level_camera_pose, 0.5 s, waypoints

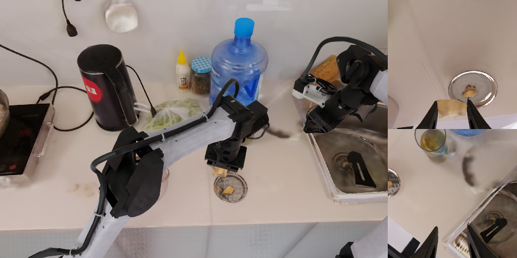R 321 552 469, -23 94 24, 72 0 69, 37. L 77 653 397, -4 99 11, 96 7 -26, 37. Camera 725, 0 77 64, 100 0 0
R580638367477594524572500569037 L519663349496599511596507474037

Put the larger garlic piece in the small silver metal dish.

L528665347503600507592500461031
